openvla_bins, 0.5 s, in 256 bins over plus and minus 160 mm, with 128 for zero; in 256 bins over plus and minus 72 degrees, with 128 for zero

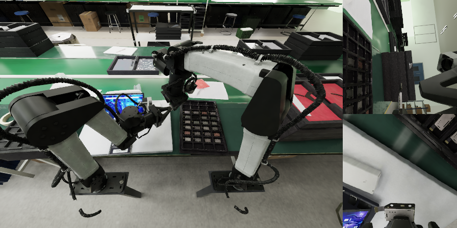R 3 -43 537, -11 53 84, 57 73 -38, 47. L -11 -22 554, 82 -44 38, 8 -55 -83, 1. Camera 558, 1 -62 -79

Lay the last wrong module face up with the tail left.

128 132 133 126 129 126 129 128 128 128 128 128 128 0
